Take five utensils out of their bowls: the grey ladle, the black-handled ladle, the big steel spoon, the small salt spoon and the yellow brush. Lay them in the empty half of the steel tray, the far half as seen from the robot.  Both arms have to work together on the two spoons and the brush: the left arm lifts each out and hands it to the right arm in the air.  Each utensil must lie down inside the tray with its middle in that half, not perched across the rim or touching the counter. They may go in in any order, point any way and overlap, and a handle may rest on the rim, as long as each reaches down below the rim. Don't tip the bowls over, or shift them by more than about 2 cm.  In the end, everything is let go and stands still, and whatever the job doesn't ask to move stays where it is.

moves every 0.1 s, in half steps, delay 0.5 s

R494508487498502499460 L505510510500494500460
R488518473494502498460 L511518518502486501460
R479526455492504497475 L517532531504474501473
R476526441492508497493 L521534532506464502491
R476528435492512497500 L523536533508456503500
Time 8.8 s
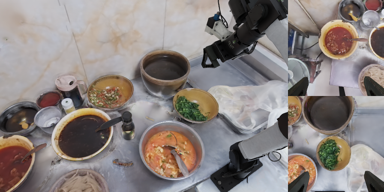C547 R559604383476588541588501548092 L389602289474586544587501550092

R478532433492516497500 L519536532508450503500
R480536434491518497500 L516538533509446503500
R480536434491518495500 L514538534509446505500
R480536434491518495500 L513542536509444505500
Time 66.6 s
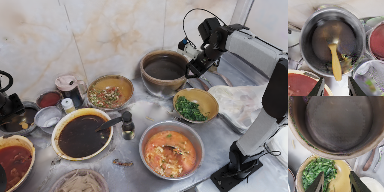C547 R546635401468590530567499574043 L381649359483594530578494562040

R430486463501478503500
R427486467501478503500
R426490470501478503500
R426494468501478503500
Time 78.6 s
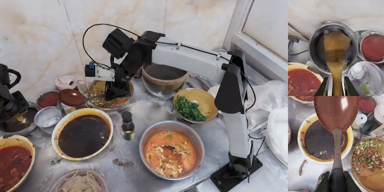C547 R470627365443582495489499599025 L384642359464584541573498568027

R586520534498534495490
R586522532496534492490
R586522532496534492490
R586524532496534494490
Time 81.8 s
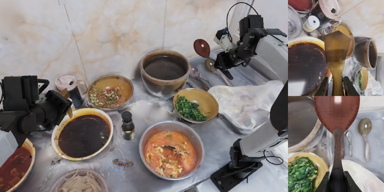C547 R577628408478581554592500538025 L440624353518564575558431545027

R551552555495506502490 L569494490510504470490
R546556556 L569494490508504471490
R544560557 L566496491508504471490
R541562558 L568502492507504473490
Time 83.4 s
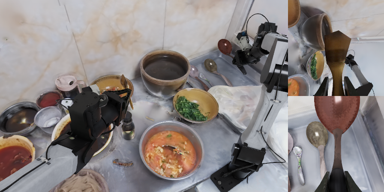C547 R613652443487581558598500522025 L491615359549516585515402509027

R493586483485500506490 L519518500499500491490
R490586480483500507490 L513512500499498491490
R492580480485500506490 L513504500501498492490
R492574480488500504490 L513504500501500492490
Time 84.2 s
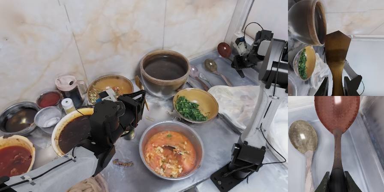C547 R616661448488579560597498522025 L502617360552506585503400505027

R492562480485500506490 L499492502
R492558480485500506490 L500492500
R492558480485500506490 L500494500
R492558480485500506490 L500494500
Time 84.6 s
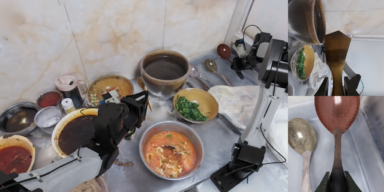C547 R616663449488578561597497522025 L504619360552504585501400505027

R492550480488500504490
R494530487493500502490
R498510495
hold
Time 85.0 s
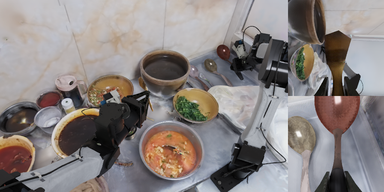C547 R616665449488579560597498522025 L505618360552504585500400504027

hold
hold
R500498500500500500531
R500496500500500500531
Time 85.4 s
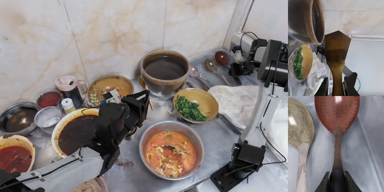C547 R615672446486582556597501522025 L505618360552502585499400504027

R500478500500500500524
R500462500
R499432502
R501398511508498496500
R492374512511496493500
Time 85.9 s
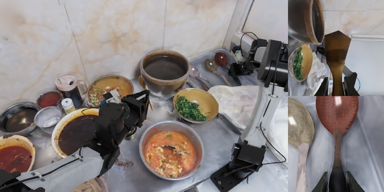C547 R615672446486582556597501522042 L505618361552502585499400504027

R481362506511492491500
R468368495510488491500
R451384488506484489500
R439398481504480489500
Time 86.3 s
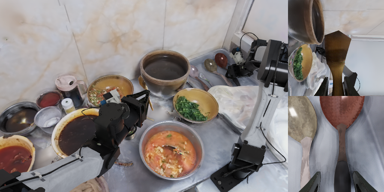C547 R614672443484585550597505522055 L505618361552502585499400504027

R436404478502480488500
R438406477503482491500
R441408476503484492500
R440412471503486497500
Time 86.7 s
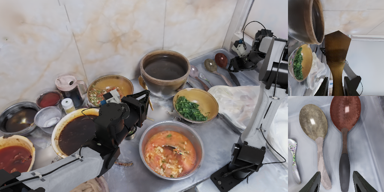C547 R611659439483587547597506525055 L505618360552502585499400504027

R439416469504488501500
R434422465501490509500
R428424463501492515500
R424428463501496522500
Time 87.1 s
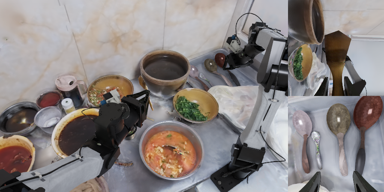C547 R600651433479590539594508534055 L505618360552502585499400504027

R422430461500500525500
R419438453498502531500
R417448446494504536500
R415458439489506538500
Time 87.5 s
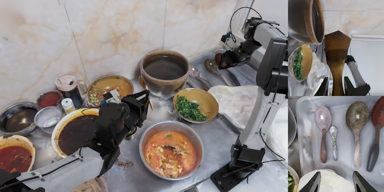C547 R591645425474591532591513539055 L505618360552502585499400504027

R414462437486506540500
R412460436486506540500
R412458436486506542500
R413458434486506542500
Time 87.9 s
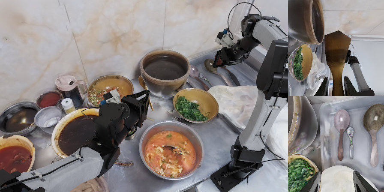C547 R581638419463588529588524540055 L505618360552502585499400504027

R414458435484506541500
R414460437486506542500
R415458439485506544500
R416458435483504543500
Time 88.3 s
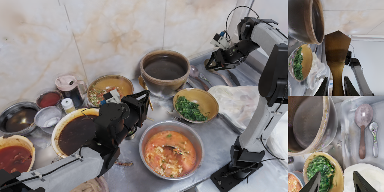C547 R569635410448582524583542536055 L505618360552502585499400504027

R417458434481504542500
R419460434481504542500
R420460432479506543500
R420460430477506543500
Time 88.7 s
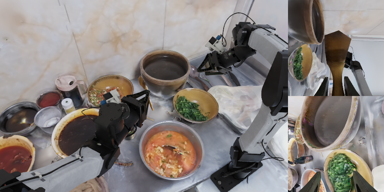C547 R559632402436574521576557532055 L505618360552502585499400504027

R421462427472504543500
R424464425469504542500
R427468424465504541500
R429470423461504540500
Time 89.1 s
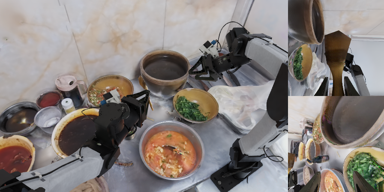C547 R546628393422559518562574527055 L505618360552502585499400504027

R431474424457504538500
R434480427455504538500
R440486433453504533500
R461496453455508521500
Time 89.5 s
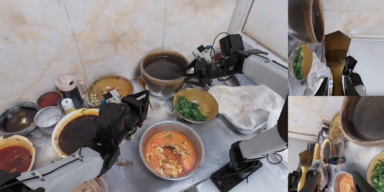C547 R535624386412544518548584525055 L505618360552502585499400504027

R469500468459510516500
R472496478470510513500
R472494478477510513500
R476494483479510512500
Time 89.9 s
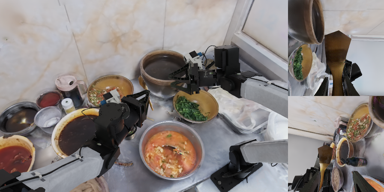C547 R521617374403521514524595521055 L505618360552502585499400504027

R484496490482510509500
R487496494485510506500
R489496494489508507500
R488492492493506508500
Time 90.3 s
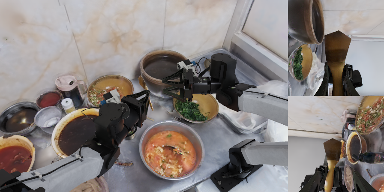C547 R516616368402514511515598509055 L505618360552502585499400504027

R488494492491506508500
R486496491492506506500
R489496494492506506500
R494498498492506504500
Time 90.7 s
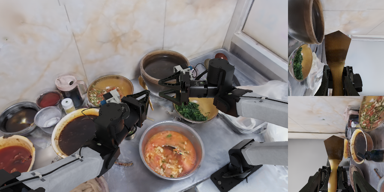C547 R512616365401509511509600502055 L505618360552502585499400504027

R497500501493506502500
R497500501496506501500
hold
hold
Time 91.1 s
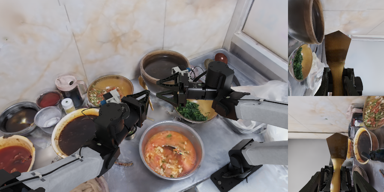C547 R510615363401505512505600500055 L505618360552502585499400504027

hold
hold
hold
hold
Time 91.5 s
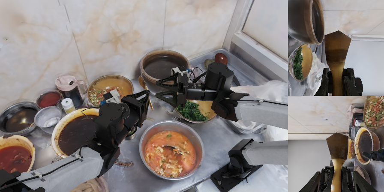C547 R510615363401505513504600499055 L505618360552502585499400504027

hold
hold
R490504505
R480506510
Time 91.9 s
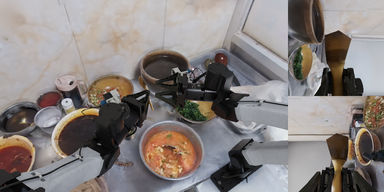C547 R509615363401504514504600498055 L505618360552502585499400504027

R470510515
R467508516
R471498517
R475488517
R480480516
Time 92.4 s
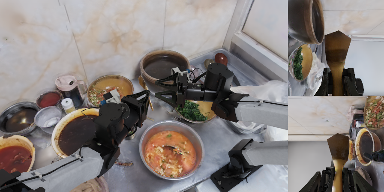C547 R509615363401504514504600498055 L505618360552502585499400504027

R478472516505502504500
R476472515505500504500
R474472514505500504500
R477476513505500504500
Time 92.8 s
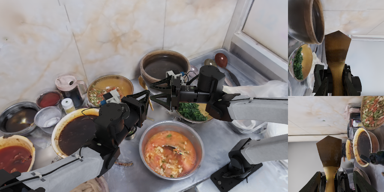C547 R505619364401507514506600496055 L505618360552502585499400504027

R481476513505500504500
R487476513505502504500
R490476511505502504500
R490476511505500504500
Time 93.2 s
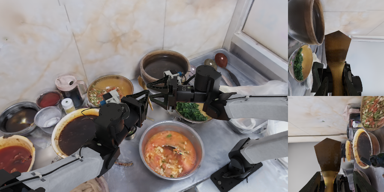C547 R502619365401507514506600495055 L504618361551503586499400504027

R492476512505500504500
R492476510505500504500
R493482508
R496490505
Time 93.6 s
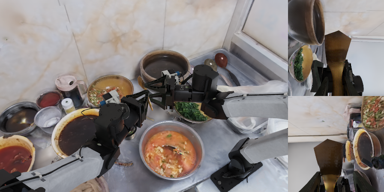C547 R501619365401507514507600496055 L504618361551503586499400504027

R499496504
hold
hold
hold
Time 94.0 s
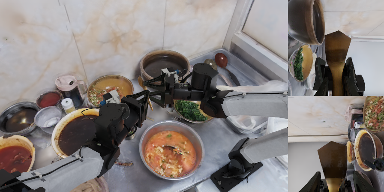C547 R500617366401506514505600497055 L505618361552503586499400504027

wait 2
R500500500500500500460
R500500500500500500460
R500498500500500500464
R500498500500500500464
R500498500500500500464
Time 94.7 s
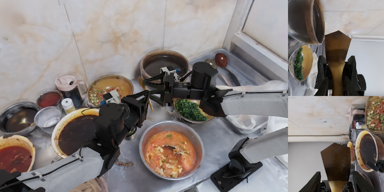C547 R500616366401505514505600497055 L505618361552503586499400504027

hold
hold
hold
hold
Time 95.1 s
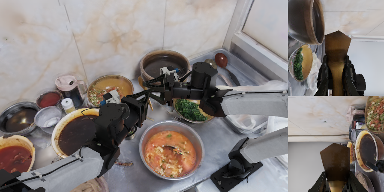C547 R500617366401505514505600497037 L505618361552502586499400504027

L498498499500500500533
L498498499500500500533
L499498497500500500525
R502504501
R518504504 L489498483
R533504507 L481498470
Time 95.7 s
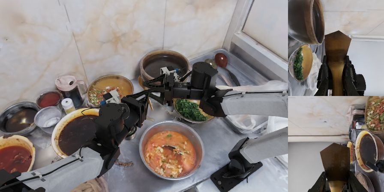C547 R500616366401505514505600497037 L505618361552502586499400504030

R553506518505498491490 L469498449
R567508521508494484490 L460480438
R567506527516490478490 L454470429506500496500
R562490530527486477490 L451472428506500496500
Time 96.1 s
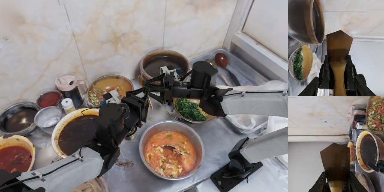C547 R500616366401505514505600498037 L505618361552503586499400504059

R559484531534482476490 L450480430
R559486531536480474490 L451486433
R557492536541478474490 L456486445
R557500543541478474490 L458486456
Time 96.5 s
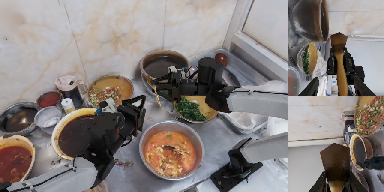C547 R508620372403515517514599492037 L501621353552505585500400506059

R558500547541478472490 L469488474
R557500549541478472490 L477492488
R558502554544478471490 L482494496
R559508556542480470490 L484496497
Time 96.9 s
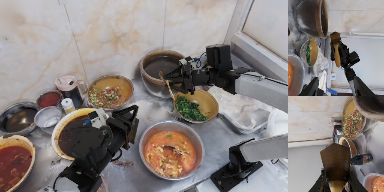C547 R518620378406530516530595494037 L496619342553504585499400505059

R565514558539484467490 L484494497
R567516559535484465490 L482494496
R567518559531486464490 L486492497
R568520559530486462490 L492494499
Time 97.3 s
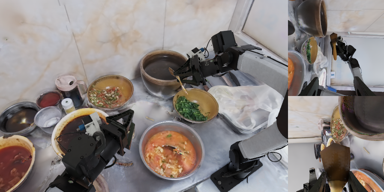C547 R530622386413547512548587505037 L493618337554503584499400504059

R569522557526488462490
R572524556524488462490
R572526556522490461490
R572526554520490460490
